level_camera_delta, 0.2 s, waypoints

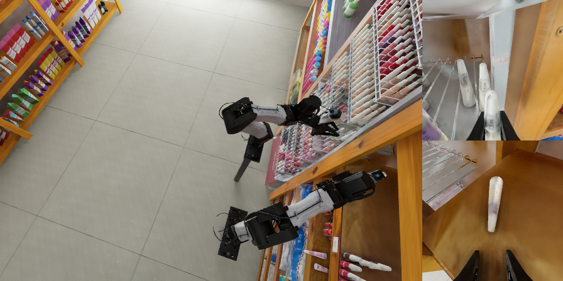R 562 794 158, 79 56 27, 33 -1 -94, 32. L 537 793 373, 88 13 -46, -47 1 -88, 18. Camera 1019, 0 92 39, 100 0 0

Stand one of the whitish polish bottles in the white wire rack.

R506475504504500492501 L500503500500499502482
